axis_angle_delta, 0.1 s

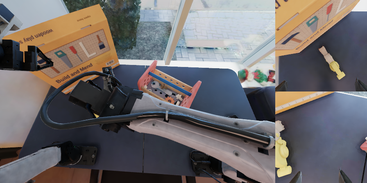R 240 132 167, 58 24 -77, 30 -95 -7, 50. L 272 354 322, 48 -1 -87, -1 -100 1, 92. Camera 72 17 559, 44 4 -90, 5 -100 -2

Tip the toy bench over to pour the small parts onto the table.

right position: 0.8 -4.0 3.8; rotation: 0.49 0.48 -0.73 6.6
left position: 0.0 0.0 0.0
